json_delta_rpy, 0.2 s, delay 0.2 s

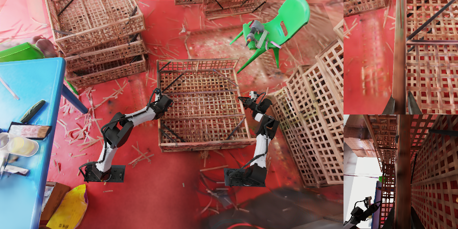R 585 -481 146, 57 82 -4, 4 -8 -100, 18. L 457 118 279, 65 9 -76, 11 -99 -3, 15. Camera -48 19 1314, 38 1 -92, 3 -100 0

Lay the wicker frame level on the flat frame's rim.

{"right": {"position": {"x": 0.6, "y": -0.7, "z": -0.3}, "grip": 0.00}, "left": {"position": {"x": 1.7, "y": -0.9, "z": 0.8}, "rotation": {"roll": 0.2, "pitch": -0.1, "yaw": 0.1}, "grip": 0.00}}
